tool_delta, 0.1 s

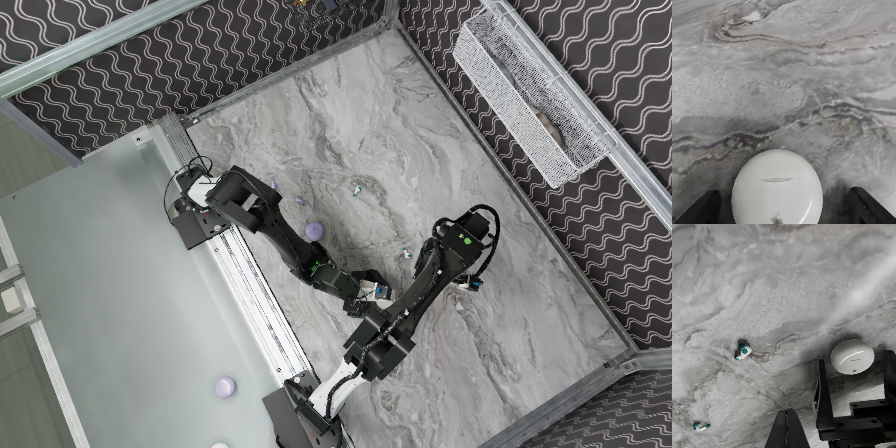R 200 1118 245, -16 98 7, -41 -1 -91, 0. L 113 1224 188, 80 58 -19, -23 1 -97, 76. Camera 1238, 0 95 30, 100 0 0

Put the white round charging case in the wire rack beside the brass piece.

R500500500500500500500 L506498502501502499499
